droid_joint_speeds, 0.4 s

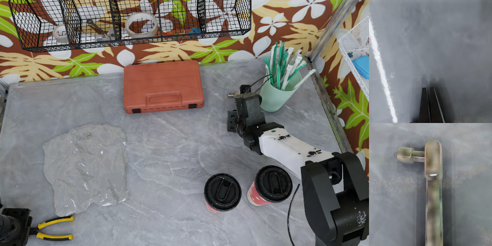R joints 10 124 78 -3 11 14, 531 -241 14, 65 -8 -76, -13 -99 -1, 21. L joints 23 96 51 -43 -5 -60, 248 422 13, 1 9 -100, 99 -13 0, 21. Camera 148 -7 799, 43 -6 -90, -13 -99 0

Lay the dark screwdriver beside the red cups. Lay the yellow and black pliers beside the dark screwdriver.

[0.00, -0.02, 0.00, -0.03, 0.00, 0.00, 0.87, 0.00, -0.01, 0.00, -0.01, -0.01, 0.01, 0.86]
